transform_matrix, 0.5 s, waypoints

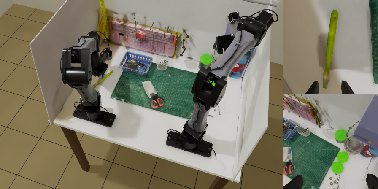R 328 -266 324, 54 38 -75, 52 -85 -6, 92. L 200 289 61, 10 -2 -100, -24 -97 -1, 35. Camera -547 -192 1083, 56 19 -81, 32 -95 0
right matrix: 0.664 0.516 0.542 0.328 0.352 -0.854 0.383 -0.266 0.660 -0.063 -0.748 0.324; gripper: 0.092
left matrix: 0.966 -0.239 0.095 0.200 -0.239 -0.971 -0.016 0.289 0.096 -0.007 -0.995 0.061; gripper: 0.035

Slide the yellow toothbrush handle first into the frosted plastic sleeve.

right matrix: 0.663 0.517 0.542 0.328 0.352 -0.854 0.384 -0.266 0.661 -0.063 -0.748 0.324
left matrix: 0.921 -0.358 0.152 0.213 -0.353 -0.934 -0.060 0.291 0.164 0.002 -0.987 0.053; gripper: 0.036
